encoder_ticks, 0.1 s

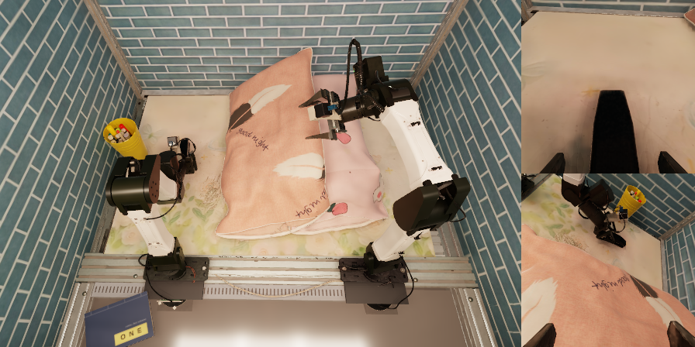R joints 14 95 104 -68 -56 -89, 322 -86 329, 8 88 -48, 85 19 49, 85. L joints 5 107 26 55 0 0, 412 338 33, 90 7 -43, 8 -100 1, 71. Camera -179 18 931, 49 3 -87, 1 -100 -2
2204,3134,3226,1270,1407,1033,85,2105,3267,2347,2671,2051,2046,71

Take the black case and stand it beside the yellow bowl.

2204,3134,3226,1270,1407,1033,86,2106,3110,2295,2559,2059,2050,72
